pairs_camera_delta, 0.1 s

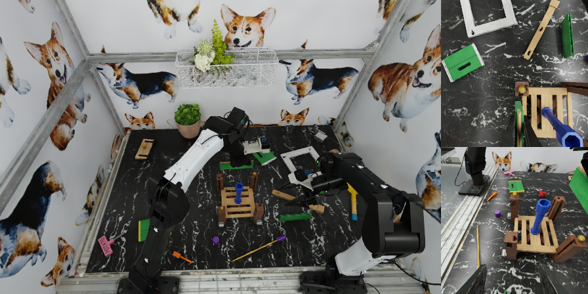R 220 166 780, -89 36 27, -11 -76 64, 59. L 103 57 848, 51 49 71, 6 80 -60, 8. Camera 891, -1 -64 -76

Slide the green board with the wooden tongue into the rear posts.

R: rotation rx=+0.0 ry=+0.1 rz=+0.0 grip=+1 | L: position x=+4 y=+18 z=+20 rotation rx=-3.4 ry=+0.5 rz=+0.3 grip=-8
